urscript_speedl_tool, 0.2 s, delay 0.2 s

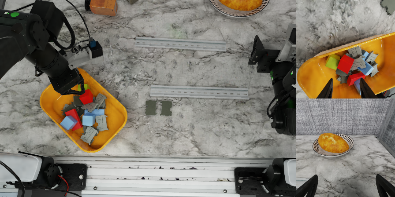R 316 601 355, 5 18 98, 100 0 -5, 92. L -224 610 237, 21 97 -10, 53 -20 -83, 43. Camera 712, -5 95 30, 100 5 0

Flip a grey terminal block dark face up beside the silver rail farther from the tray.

speedl(in_tool([0.000, 0.000, 0.000, 0.00, 0.00, 0.00]), a=5) # right
rq_move(0) # right
speedl(in_tool([0.001, 0.001, -0.002, 0.00, 0.02, -1.51]), a=5) # left
rq_move(138) # left
